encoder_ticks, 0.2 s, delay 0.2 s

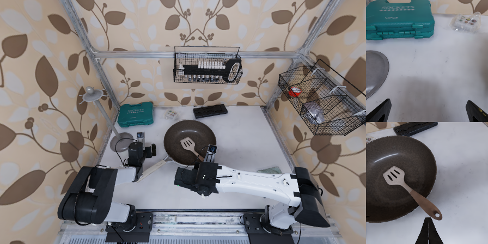R joints 74 100 80 -72 49 93, 208 -41 183, 72 -22 -66, -30 -95 -1, 0. L joints -6 86 20 35 -7 -4, 365 292 76, 85 4 -52, 5 -100 0, 95. Camera -54 64 800, 63 1 -77, 1 -100 -1
2889,3182,2955,1234,2603,3101,0,1983,3030,2280,2442,1965,2001,95

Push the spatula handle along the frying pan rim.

2925,3350,3126,1047,2548,3325,0,1983,3030,2280,2442,1965,2001,95
